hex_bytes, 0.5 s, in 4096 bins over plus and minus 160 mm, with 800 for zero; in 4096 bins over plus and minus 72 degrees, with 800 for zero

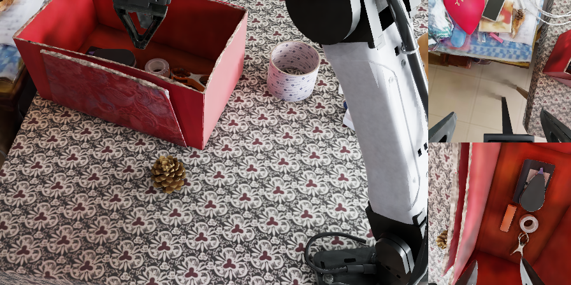R -97 410 476, -19 98 -9, 8 11 99, 43. L -464 254 401, -6 88 47, 100 1 10, 92. Camera 555, 0 82 58, 100 0 0

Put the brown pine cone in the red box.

7FA37476D7CE7923C4253800800800800800800000
